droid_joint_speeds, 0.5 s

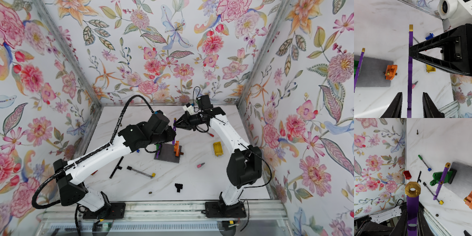R joints 16 99 90 -48 -53 34, 354 -63 268, 9 86 -50, 3 -50 -86, 14. L joints -53 92 93 -45 -8 -55, 284 -37 284, 53 -47 -70, -8 -85 52, 29. Camera -120 -61 901, 64 0 -77, -1 -100 0

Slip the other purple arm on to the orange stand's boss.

[0.00, 0.00, 0.00, 0.00, 0.00, 0.00, 1.00, 0.00, 0.00, -0.01, 0.01, 0.00, 0.01, 0.68]
